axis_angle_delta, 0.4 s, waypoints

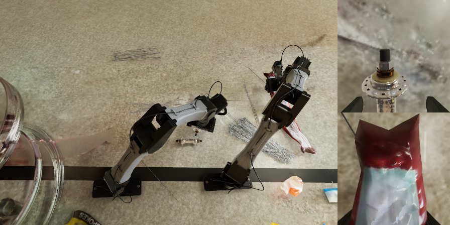R 452 -555 30, 38 -6 -92, 0 -100 7, 68. L 262 -149 20, 15 -5 -99, -34 -94 0, 75. Camera -128 19 922, 46 -2 -89, -6 -100 -1

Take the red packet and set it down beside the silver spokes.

right position: -0.7 0.6 -0.9; rotation: 0.57 0.82 -0.01 2.2; gripper: 2.8
left position: 0.1 0.6 -0.5; rotation: 0.71 0.20 0.67 0.7; gripper: 7.4
